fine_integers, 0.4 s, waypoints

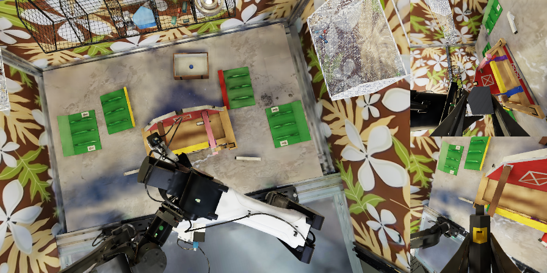R 234 54 258, 23 39 -89, 34 -89 -30, 28. L 147 17 274, 66 -65 -37, -28 25 -93, 39. Camera 248 -70 867, 8 -2 -100, -21 -98 0
23378,5375,25839,-27109,-4258,-4256,2776,14743,1657,27380,-9052,21130,-14439,3914

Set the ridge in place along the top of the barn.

23083,5509,25882,-26983,-4267,-3905,0,14716,1806,27373,-9090,21114,-14472,3920
